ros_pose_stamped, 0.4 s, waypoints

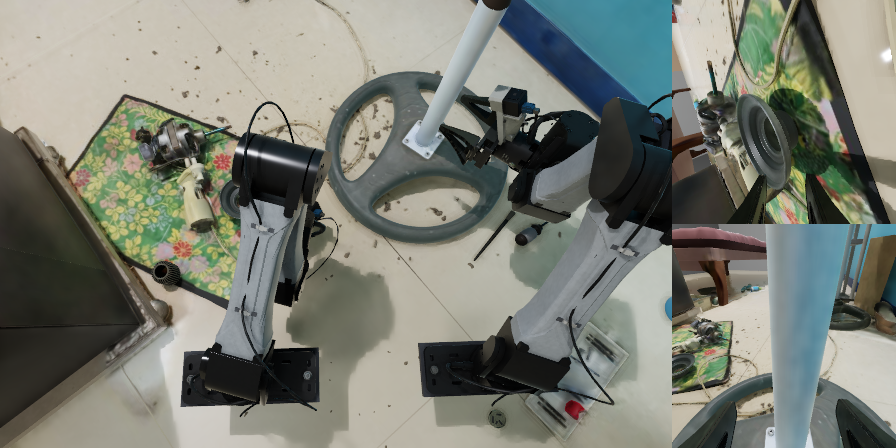R 425 -175 229, 63 77 -8, 77 -63 1, 70. L 295 204 50, 66 44 -61, -52 -32 -79, 30. Camera 60 64 859, 26 -3 -96, -4 -100 2
right_pose: {position: {x: 0.4248, y: -0.1746, z: 0.2287}, orientation: {x: -0.664, y: -0.317, z: -0.612, w: 0.288}}
right_gripper: {position: 0.0699}
left_pose: {position: {x: 0.2953, y: 0.2035, z: 0.0504}, orientation: {x: -0.785, y: 0.433, z: -0.206, w: 0.393}}
left_gripper: {position: 0.0297}

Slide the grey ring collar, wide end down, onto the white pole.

right_pose: {position: {x: 0.4483, y: -0.1553, z: 0.2244}, orientation: {x: -0.672, y: -0.305, z: -0.613, w: 0.282}}
right_gripper: {position: 0.0698}
left_pose: {position: {x: 0.3104, y: 0.2120, z: 0.0337}, orientation: {x: -0.788, y: 0.437, z: -0.205, w: 0.383}}
left_gripper: {position: 0.0295}
